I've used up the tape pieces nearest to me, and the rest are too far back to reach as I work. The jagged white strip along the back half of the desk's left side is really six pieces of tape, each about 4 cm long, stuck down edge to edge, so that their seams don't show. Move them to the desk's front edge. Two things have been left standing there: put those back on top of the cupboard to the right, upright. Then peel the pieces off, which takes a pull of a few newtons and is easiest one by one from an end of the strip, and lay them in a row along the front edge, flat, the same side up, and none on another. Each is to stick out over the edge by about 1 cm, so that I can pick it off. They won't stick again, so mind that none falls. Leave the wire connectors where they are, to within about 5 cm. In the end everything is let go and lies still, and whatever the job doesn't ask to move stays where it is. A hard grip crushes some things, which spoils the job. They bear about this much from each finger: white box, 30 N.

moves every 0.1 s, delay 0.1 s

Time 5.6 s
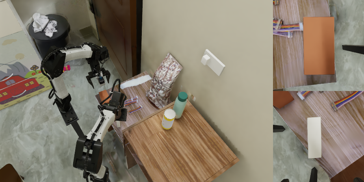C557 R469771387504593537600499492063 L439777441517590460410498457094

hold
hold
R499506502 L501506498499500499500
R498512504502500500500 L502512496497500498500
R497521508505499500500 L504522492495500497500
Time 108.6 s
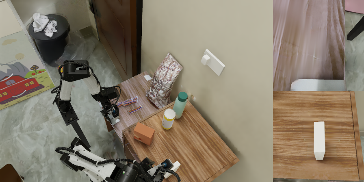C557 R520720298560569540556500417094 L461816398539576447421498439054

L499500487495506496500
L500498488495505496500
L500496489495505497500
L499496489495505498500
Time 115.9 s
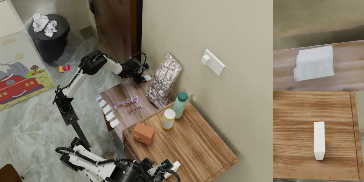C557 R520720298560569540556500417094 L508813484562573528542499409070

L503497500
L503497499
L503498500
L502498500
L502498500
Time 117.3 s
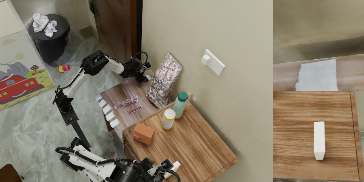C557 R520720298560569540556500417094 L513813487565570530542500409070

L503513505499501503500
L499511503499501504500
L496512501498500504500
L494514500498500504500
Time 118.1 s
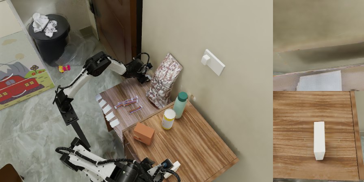C557 R520720298560569540556500417094 L515817489565570530542499409070

L495510501499501503500
L494510500499500503500
L494510500499500503500
L494510500499500503500
L494510500499500503500
L494510500499500503500
L494510499499500503500
L494510499499501503500
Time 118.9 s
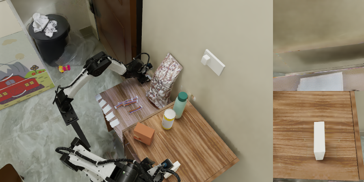C557 R520720298560569540556500417094 L516817489565570530542499409070

L494510498499501503500
L494510498499501503500
L494509497499501503494
L495509497499500503494
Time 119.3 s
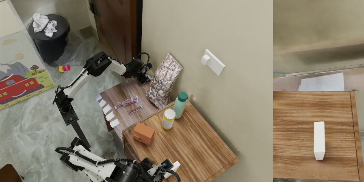C557 R520720298560569540556500417094 L516817489566569530542499409068

L494509497498500504487
L494509497498500504487
L494509497498500504487
L494509497498500504487
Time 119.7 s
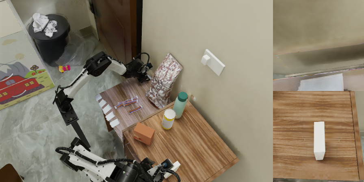C557 R520720298560569540556500417094 L516817489566569529541499409050

L494509497498499504487
L494509497498499503490
L494509498498499503494
L493509498498499503494
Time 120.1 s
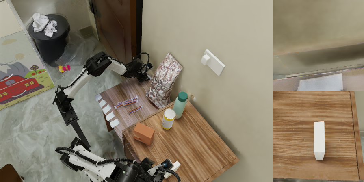C557 R520720298560569540556500417094 L516817489566569529540499409046

L496502499499499502494
L499495500500499500504
L503483503501499497500
L508471505503499493500
L513458508504499490500
L518445511506499486500
L517446511506499486500
L517446510506499487500
L517446511506499487500
L517446511506499487500
L517446511506499487500
L517446511506499487500
L517447511506499487500
L516448511506499487500
L516449511506499487500
L515455510505499489500
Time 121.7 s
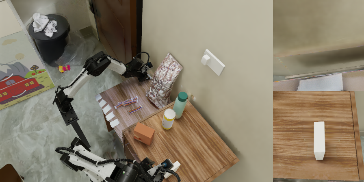C557 R520720298560569540556500417094 L518810492570564532542500409046

L509478501502500494500
L502505494
L498521491497501504500
L497522492497501505500
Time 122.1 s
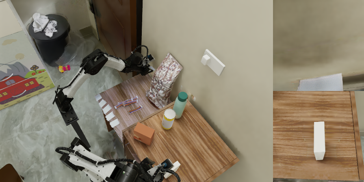C557 R520720298560569540556500417094 L521799495575556536543500410046

L496521494497501505500
L496521494497501505500
L496521494497501505500
L496520494497501505500
L497518494497501504500
L499510495498501502500
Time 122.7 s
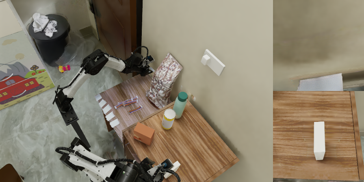C557 R520720298560569540556500417094 L520803494573559534543500410046

L501502497
L502497499
L502497500
L501497500
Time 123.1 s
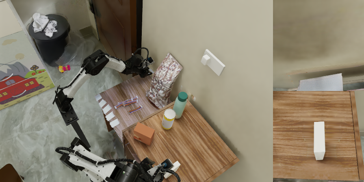C557 R520720298560569540556500417094 L520804493573560533542499409046

L501497501
L497497492501503500500
L493497484501506500500
L486496472501511501500
L485487464503515499500
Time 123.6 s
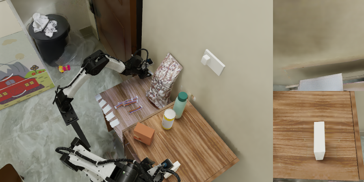C557 R520720298560569540556500417094 L516812488570565528539497408046

L494469473506514495500
L501453475508515491500
L502449474509516489500
L495455466508518491500
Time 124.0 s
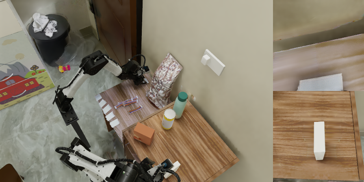C557 R520720298560569540556500417094 L510813477571568518527496404046

L498462475507514492500
L497466474507515493500
L495468472507516493500
L489469464507518494500
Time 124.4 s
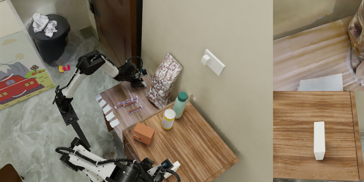C557 R520720298560569540556500417094 L506811467573568508515496401046

L496468473507515493500
L497468472507515492500
L494470470506516492500
L487474463506518494500
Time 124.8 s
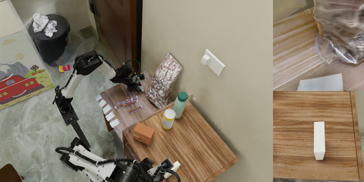C557 R520720298560569540556500417094 L501810457573569498501496400046

L493473472506515493500
L494474471506516493500
L492476468505516493500
L487478461505518494500
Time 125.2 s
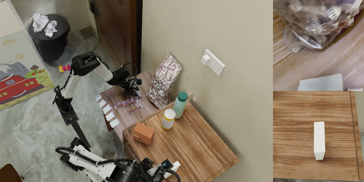C557 R520720298560569540556500417094 L497809446571569489487497401046

L492478470504515494500
L492478470504516494500
L489480469504516494500
L482483460503518496500
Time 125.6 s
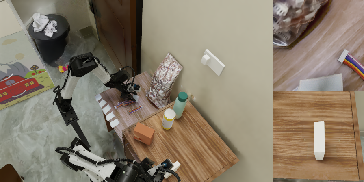C557 R520720298560569540556500417094 L493808436570569480474498404046

L486484467503515496500
L486485468503515496500
L483487466503516497500
L478488459502518498500
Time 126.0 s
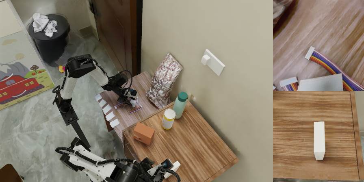C557 R520720298560569540556500417094 L489808426566569471461499408046

L483488467502515498500
L482488467501515498500
L480490466501516499500
L475491459501518500500
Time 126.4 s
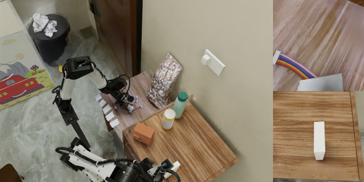C557 R520720298560569540556500417094 L484808415561570462448499415046

L480491467501515499500
L479491467501514499500
L478492466501515499500
L474492458500517500500
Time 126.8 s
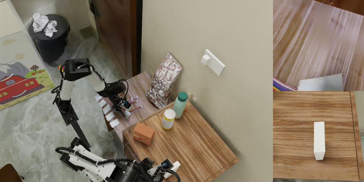C557 R520720298560569540556500417094 L479808404554571455437499423046

L480491468500514499500
L479492469500514500500
L478494468500515500500
L476495464500517500500
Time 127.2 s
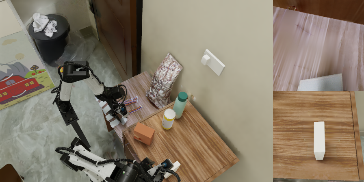C557 R520720298560569540556500417094 L475808394547572448427499432046

L478495470500514500500
L483501481500510499500
L487506489499506499500
L489509491499505499500
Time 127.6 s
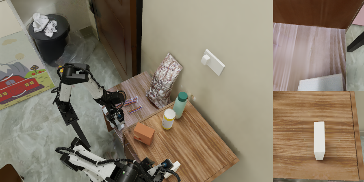C557 R520720298560569540556500417094 L470810386540572444420498440046

L492511492499505499500
L492511492499505499500
L493509493499504498500
L494507493499504497500
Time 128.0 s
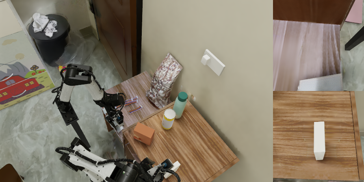C557 R520720298560569540556500417094 L469814385538573443419497442046

L494507494499504498500
L494507494499504498500
L494505495499503498500
L495502495499503498500
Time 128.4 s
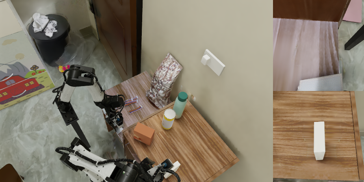C557 R520720298560569540556500417094 L469816383538573442418497443046

L495500496499503498500
L495499497499502498500
L495500497
L494500498
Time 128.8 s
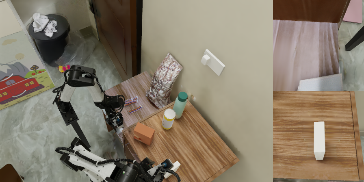C557 R520720298560569540556500417094 L469816383539572442418499443046

L495500498
L497499498
hold
hold
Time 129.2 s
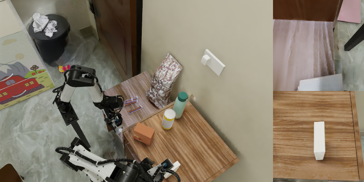C557 R520720298560569540556500417094 L467817382538571441417498444046

hold
hold
hold
L500500500500500500524
